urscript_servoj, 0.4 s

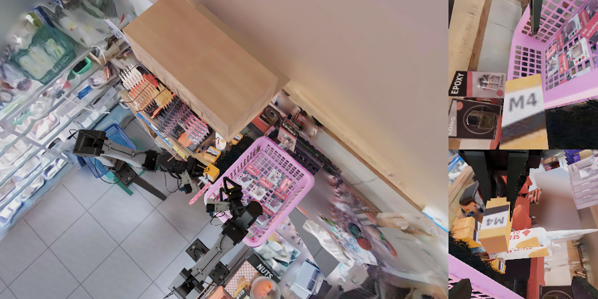R joints 2 65 44 -15 -65 -105, 269 -146 241, 30 92 -25, 39 12 91, 81. L joints -55 85 39 34 -4 67, 267 -49 198, 62 -76 -21, -41 -8 -91, 21. Camera 120 -297 1501, 20 19 -96, 70 -71 0
servoj([0.0358, 1.1417, 0.7642, -0.2676, -1.1344, -1.8281]) # right
rq_move(31) # right
servoj([-0.9602, 1.4848, 0.6790, 0.5926, -0.0709, 1.1722]) # left
rq_move(198) # left

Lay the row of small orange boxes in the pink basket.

servoj([0.0521, 1.1581, 0.7617, -0.2690, -1.1555, -1.8347]) # right
rq_move(29) # right
servoj([-0.9551, 1.4660, 0.7171, 0.5932, -0.0303, 1.1776]) # left
rq_move(211) # left
